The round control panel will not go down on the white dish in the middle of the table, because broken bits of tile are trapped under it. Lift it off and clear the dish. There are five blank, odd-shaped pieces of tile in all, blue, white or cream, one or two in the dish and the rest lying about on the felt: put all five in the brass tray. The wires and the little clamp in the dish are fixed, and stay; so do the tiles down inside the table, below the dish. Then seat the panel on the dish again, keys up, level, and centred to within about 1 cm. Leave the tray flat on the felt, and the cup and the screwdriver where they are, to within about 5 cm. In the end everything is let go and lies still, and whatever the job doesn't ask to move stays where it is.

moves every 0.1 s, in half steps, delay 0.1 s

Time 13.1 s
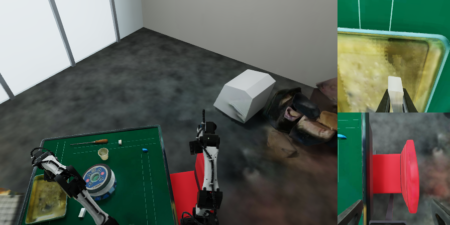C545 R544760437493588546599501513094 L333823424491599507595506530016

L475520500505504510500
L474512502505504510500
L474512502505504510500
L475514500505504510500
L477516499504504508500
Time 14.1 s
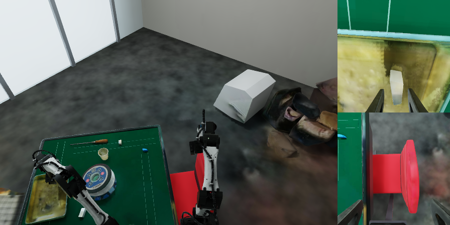C545 R544760437493588546599501513094 L333828424491599507595506530033

L477500499504502508500
L477500499504502508500
L479498500504502508500
L479498500504502508500
L479498500504502508500
L479500500504502508500
L479500500504502508500
L482500498504502508500
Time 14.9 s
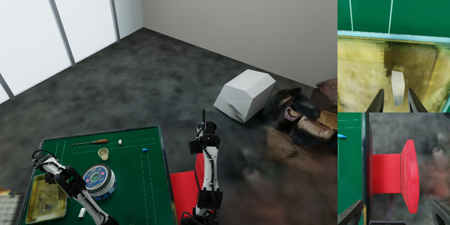C545 R544760437493588546599501513094 L332828424490599508595507530033

L484500497503504505500
L486500498503504505500
L486498498503504505500
L488498498503502505500
L488498498503502505500
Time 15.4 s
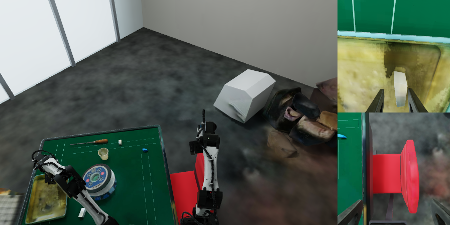C545 R544760437493588546599501513094 L332828424490599508595508529033

L488498498503502505500
L488498498503502505500
L488498498503502505500
L490496499
L491494501
L495494503
L497494501
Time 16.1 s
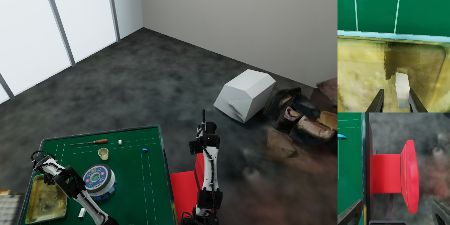C545 R544760437493588546599501513094 L331829423489599509595508529033

L497494501
L497492501
L497492501
L497492501
L497492501
L497492501
L497472501
L497452501501500503500
L502424507506500506500
L507400511510502509500
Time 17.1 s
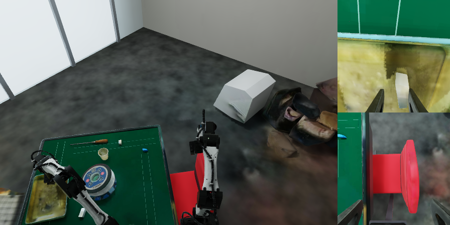C545 R544760437493588546599501513094 L330828424488599509595509529033

L525390521512502508500
L535374534518504510500
L549380549520504509500
L565394565521506507500
L578416571520504504500
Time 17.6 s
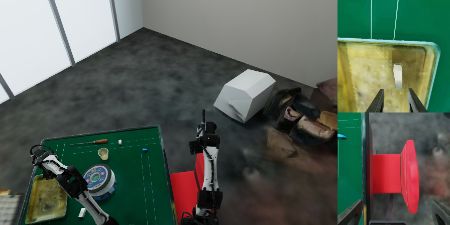C545 R544760437493588546599501513094 L334814429483597516596513526033

L582432571519502500500
L582444564518498497520
L579448561518496497520
L577448561518496497510
L574444564519496500500
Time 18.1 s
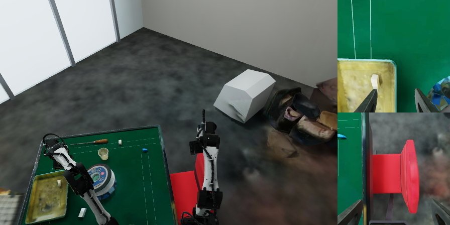C545 R544760437493588546599501513094 L347809440484596522597510523053

L572444569523498501500
L572444569523498501500
L572448571523498501500
L572450571523496499500
L571452573523496499500
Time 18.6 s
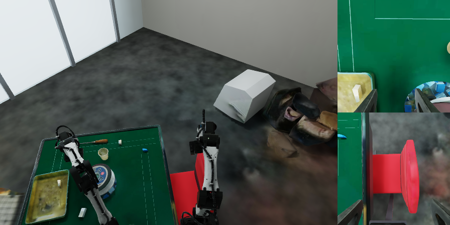C545 R544760437493588546599501513094 L362806453486595529598508520053

L571454573525496500500
L570454575525496500500
L570458577525498500500
L570460575523498499500
L570462577523496499500
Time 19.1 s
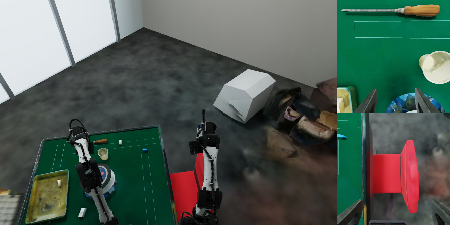C545 R544760437493588546599501513094 L374804464488593535598506518053

L567464580521496499500
L565466584523496499500
L562474589521496499500
L561490585520496498500
L561502585516496497500
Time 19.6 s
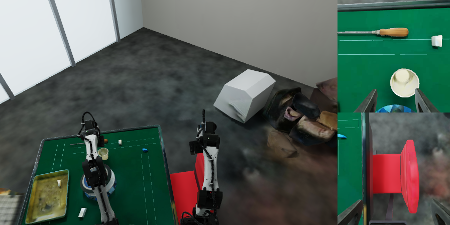C545 R544760437493588546599501513094 L388801476490589544599503515053

L562504583516496497500
L561504585516496497500
L561504585517496499500
L560512582515494499500
L558518580515494500500
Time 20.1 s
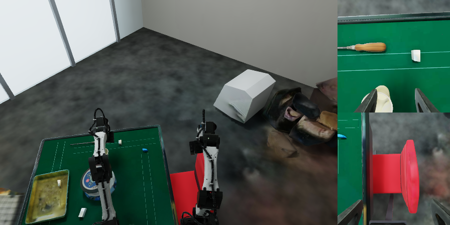C545 R544760437493588546599501513094 L403806490495588548599499512053

L553530576513494500500
L548538572513494500500
L537550562511494499500
L529556553508494501500
L516536543510494501500
